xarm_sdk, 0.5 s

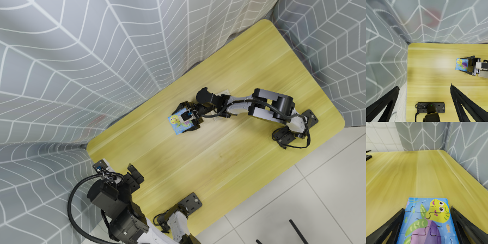R 314 84 12, 10 93 -36, 99 -11 -1, 85. L 273 351 304, 47 -1 -88, 0 -100 1, 92. Camera 257 98 1237, 4 -2 -100, -58 -81 -1
right.set_servo_cartesian([314.0, 84.5, 11.8, -178.7, -68.6, 82.6])
right.set_gripper_position(783)
left.set_servo_cartesian([273.3, 350.9, 303.5, 179.3, -28.0, 0.4])
left.set_gripper_position(850)

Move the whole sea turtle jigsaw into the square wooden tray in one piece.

right.set_servo_cartesian([314.0, 84.5, 11.8, -178.7, -68.5, 82.6])
right.set_gripper_position(850)
left.set_servo_cartesian([273.3, 350.9, 303.5, 179.3, -28.1, 0.4])
